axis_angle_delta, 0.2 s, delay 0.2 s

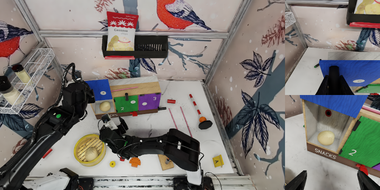R 285 118 155, 90 28 -34, 37 -90 23, 84. L 358 227 354, 93 13 -34, 14 -99 -1, 17. Camera -116 -31 883, 63 -2 -77, -1 -100 2

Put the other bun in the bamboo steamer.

right position: 2.6 4.6 -1.9; rotation: 0.72 -0.46 -0.52 20.3; gripper: 8.4
left position: 0.0 -0.1 -0.2; rotation: -0.98 0.14 -0.12 0.3; gripper: 0.0
